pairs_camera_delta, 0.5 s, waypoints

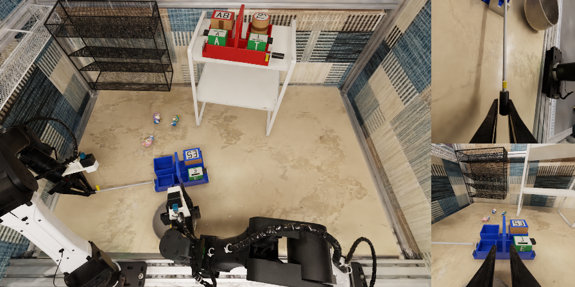R -109 132 643, -20 -80 57, 98 -17 10, 23. L -414 154 709, 58 64 50, 18 49 -85, 13. Camera 744, -1 -52 -86

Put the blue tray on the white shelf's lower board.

R: position x=+0 y=+0 z=+0 grip=-1 | L: position x=+5 y=+12 z=+27 rotation rx=+1.1 ry=+1.1 rz=-0.7 grip=-13
